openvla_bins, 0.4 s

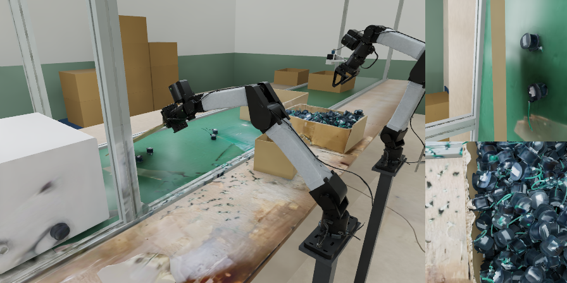R 581 -269 1259, -35 72 61, 68 -25 69, 95. L -188 -71 1093, -57 22 79, 45 89 8, 4. Camera 513, 0 -93 -36

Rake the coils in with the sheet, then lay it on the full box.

128 128 128 128 128 128 255 136 136 127 118 134 111 0
